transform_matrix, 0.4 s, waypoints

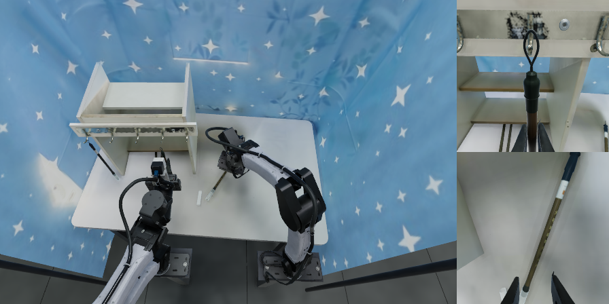R 356 8 80, 28 22 -93, -19 -94 -28, 30. L 276 210 245, 100 7 -1, 7 -100 0, 9. Camera -117 10 947, 53 0 -85, 3 -100 2
right matrix: 0.940 -0.193 0.281 0.356 -0.258 -0.942 0.216 0.008 0.223 -0.276 -0.935 0.080; gripper: 0.030
left matrix: 0.007 0.070 0.998 0.276 0.000 -0.998 0.070 0.210 1.000 -0.001 -0.007 0.245; gripper: 0.009

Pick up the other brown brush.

right matrix: 0.876 -0.473 0.097 0.374 -0.482 -0.868 0.116 0.023 0.029 -0.149 -0.988 0.051
left matrix: 0.006 0.071 0.997 0.276 0.001 -0.997 0.071 0.210 1.000 0.001 -0.006 0.245; gripper: 0.000
